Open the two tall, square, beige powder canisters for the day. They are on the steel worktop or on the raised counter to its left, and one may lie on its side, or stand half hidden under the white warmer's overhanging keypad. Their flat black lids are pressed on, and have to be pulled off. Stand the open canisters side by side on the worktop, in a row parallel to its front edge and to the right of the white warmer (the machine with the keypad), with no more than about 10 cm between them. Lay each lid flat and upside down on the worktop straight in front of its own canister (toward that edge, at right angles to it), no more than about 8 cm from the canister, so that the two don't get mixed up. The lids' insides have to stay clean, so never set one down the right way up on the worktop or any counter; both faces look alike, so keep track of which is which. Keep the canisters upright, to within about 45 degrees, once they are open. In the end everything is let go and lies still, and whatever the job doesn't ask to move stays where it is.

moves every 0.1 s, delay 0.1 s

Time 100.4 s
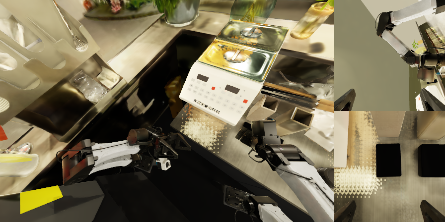C562 R586657281531587538579498439094 L501606259582470452550579536094

hold
hold
hold
hold
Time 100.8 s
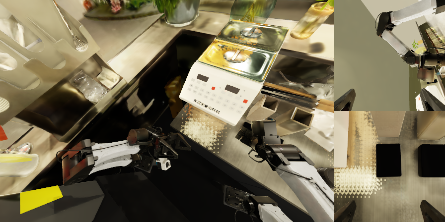C562 R586657281531587538579498439094 L501606259582470452550579536094

hold
hold
hold
hold
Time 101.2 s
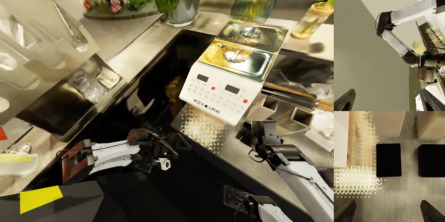C562 R585657281531587538579499439094 L501606259582470452550579536094

hold
hold
hold
hold
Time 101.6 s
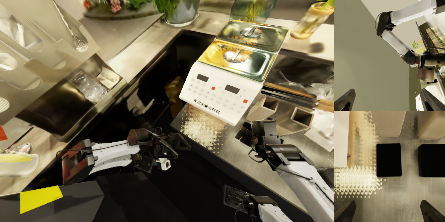C562 R585657281531587538579499439094 L501606259582470452550579536094

done
